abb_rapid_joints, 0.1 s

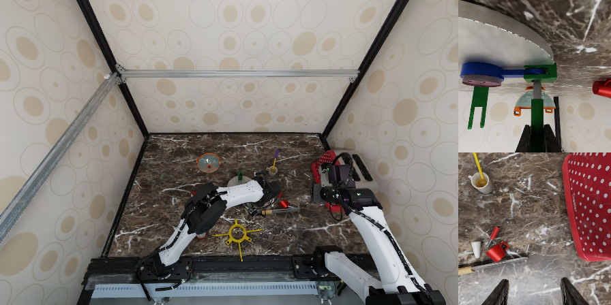R joints 2 53 53 -58 5 7, 238 -311 189, 53 -6 -85, -11 -99 0, 51. L joints -60 128 100 -71 -47 78, 305 20 81, 58 46 -68, -61 79 1, 12. Camera -120 66 885, 63 -2 -77, -2 -100 1
T_ROB_R: MoveAbsJ [1.9,53.4,53.5,-57.9,5.5,7.3], vmax, fine, tool0;
T_ROB_R: g_MoveTo 51.4;
T_ROB_L: MoveAbsJ [-59.7,128.3,100.4,-71.0,-46.7,78.4], vmax, fine, tool0;
T_ROB_L: g_MoveTo 11.6;

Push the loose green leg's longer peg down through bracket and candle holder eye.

T_ROB_R: g_MoveTo 50.4;
T_ROB_L: MoveAbsJ [-59.4,129.0,100.6,-70.1,-46.3,78.6], vmax, fine, tool0;
T_ROB_L: g_MoveTo 5.3;
